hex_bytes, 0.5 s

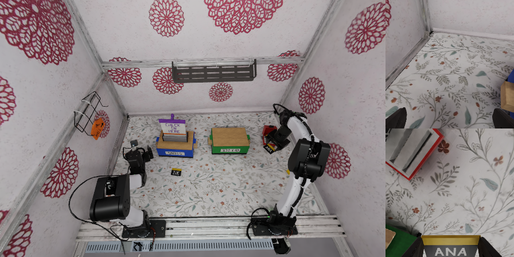R 437 794 507, -8 100 1, 54 5 -84, 57. L -331 788 497, -27 34 90, 96 1 28, 92. Camera 888, -2 77 64, 100 3 0

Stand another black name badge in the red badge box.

913775868A54C77580716800800800800800800000
